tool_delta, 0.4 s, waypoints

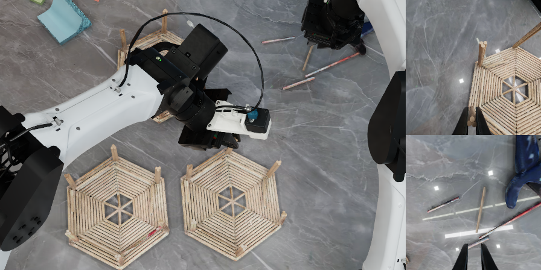R 256 803 493, -9 99 11, 96 11 -24, 17. L 95 797 289, 62 76 -20, -33 2 -94, 10. Camera 875, 5 94 35, 100 -5 0

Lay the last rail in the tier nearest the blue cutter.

R528505523497499514501 L500500500500500500497
